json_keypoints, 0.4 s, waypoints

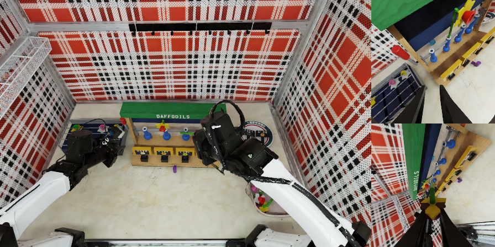R 267 -103 311, 65 39 -65, -58 -28 -76, 24. L 342 190 179, 72 -43 -54, -63 -74 -25, 29. Camera -130 -72 877, 64 1 -77, 0 -100 -1
{"right": {"points": [188.8, -150.1, 389.1, 280.1, -97.2, 328.0, 254.6, -109.6, 294.8]}, "left": {"points": [254.8, 241.5, 243.7, 326.3, 171.6, 172.9, 356.9, 207.7, 185.1]}}

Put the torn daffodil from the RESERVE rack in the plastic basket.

{"right": {"points": [170.4, -201.3, 341.6, 256.2, -217.5, 258.7, 241.8, -226.0, 247.8]}, "left": {"points": [285.9, 268.3, 190.5, 355.8, 233.5, 96.0, 363.2, 282.7, 96.5]}}
